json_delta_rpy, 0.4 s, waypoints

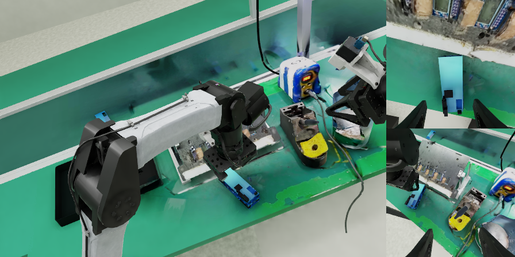R 168 -185 236, 66 47 -58, 58 -82 0, 60. L 215 49 87, 12 5 -99, 28 -96 -2, 59. Camera -216 128 710, 70 -4 -72, -28 -93 -23

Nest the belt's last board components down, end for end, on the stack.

{"right": {"position": {"x": 0.0, "y": 0.1, "z": 0.3}}, "left": {"position": {"x": 38.8, "y": 59.3, "z": 46.6}, "rotation": {"roll": 0.7, "pitch": -2.7, "yaw": 0.5}}}
